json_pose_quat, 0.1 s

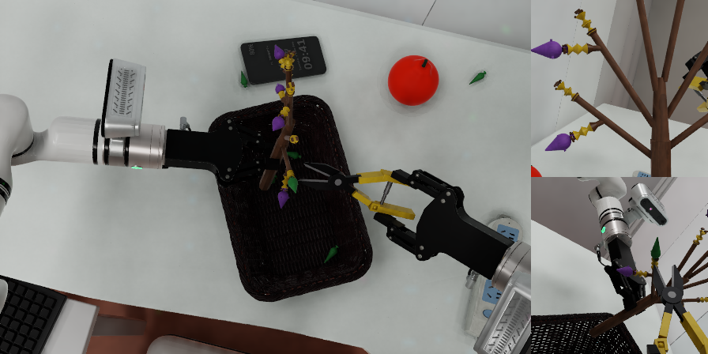R 328 -111 299, 38 83 -40, 81 -9 58, 48. L 364 48 222, 20 -96 -17, -95 -24 20, 15. Camera 145 -1 1005, 24 6 -97, 24 -97 0
{"right": {"position": [0.328, -0.111, 0.299], "rotation": [0.125, -0.512, -0.661, -0.534], "gripper": 0.048}, "left": {"position": [0.364, 0.048, 0.222], "rotation": [0.455, 0.642, -0.418, 0.454], "gripper": 0.015}}

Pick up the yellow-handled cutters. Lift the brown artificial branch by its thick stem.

{"right": {"position": [0.322, -0.104, 0.288], "rotation": [0.119, -0.506, -0.655, -0.548], "gripper": 0.046}, "left": {"gripper": 0.000}}
